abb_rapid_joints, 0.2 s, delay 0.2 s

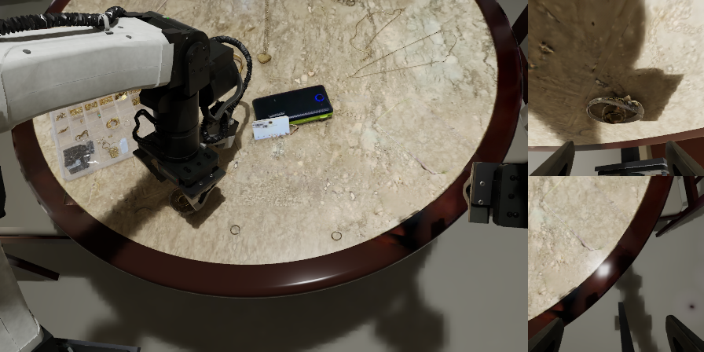R joints 14 63 44 -42 7 12, 262 -266 123, 48 -1 -88, 0 -100 1, 89. L joints -26 117 84 -76 -2 6, 270 181 47, -28 17 -95, -54 -84 1, 77. Camera 42 -13 568, 44 11 -89, 10 -99 -7
T_ROB_R: MoveAbsJ [13.9,62.9,43.6,-42.5,7.1,12.3], vmax, fine, tool0;
T_ROB_R: g_MoveTo 88.8;
T_ROB_L: MoveAbsJ [-26.5,117.0,83.5,-75.5,-1.6,6.4], vmax, fine, tool0;
T_ROB_L: g_MoveTo 77.2;

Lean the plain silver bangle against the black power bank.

T_ROB_R: g_MoveTo 89.9;
T_ROB_L: MoveAbsJ [-25.8,118.1,81.3,-71.1,-1.9,7.0], vmax, fine, tool0;
T_ROB_L: g_MoveTo 77.4;
